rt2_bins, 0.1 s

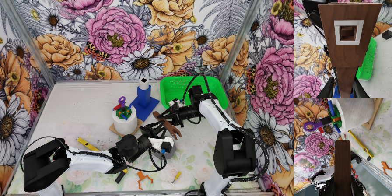R 301 -124 209, -1 93 -37, -33 -36 -88, 22. L 250 -127 233, 66 -74 7, -32 -36 -88, 31. Camera -145 -50 876, 65 -1 -76, -2 -100 0

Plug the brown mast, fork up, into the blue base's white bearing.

0 128 128 128 128 128 128 255 128 128 128 128 128 128 170
